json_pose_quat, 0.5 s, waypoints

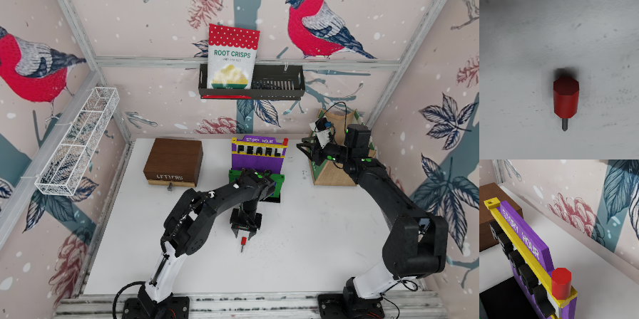R 458 -176 284, 63 71 -31, 75 -66 0, 29. L 216 31 71, -33 10 -94, -22 -97 -2, 38. Camera -128 72 919, 63 -3 -78, -2 -100 2
{"right": {"position": [0.458, -0.176, 0.284], "rotation": [0.241, -0.740, -0.331, -0.533], "gripper": 0.029}, "left": {"position": [0.216, 0.031, 0.071], "rotation": [0.031, -0.979, 0.108, 0.172], "gripper": 0.038}}

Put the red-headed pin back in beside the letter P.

{"right": {"rotation": [0.240, -0.740, -0.331, -0.535], "gripper": 0.030}, "left": {"position": [0.222, 0.028, 0.034], "rotation": [0.024, -0.981, 0.110, 0.160], "gripper": 0.039}}
